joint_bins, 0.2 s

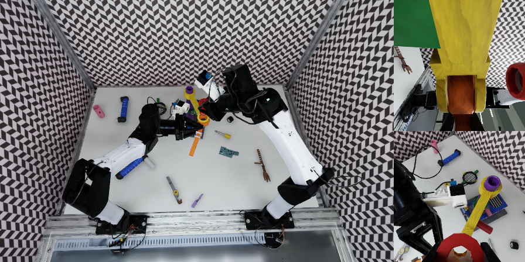R joints 34 97 122 -68 -13 -12, 333 -33 374, 46 58 -68, 78 -62 1, 42. L joints -26 92 56 32 65 -84, 296 -16 280, -4 -100 -2, -3 -2 100, 16. Camera -92 19 943, 49 -3 -87, -3 -100 2

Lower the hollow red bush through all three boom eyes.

128 128 128 128 128 128 0 129 129 127 134 126 122 0
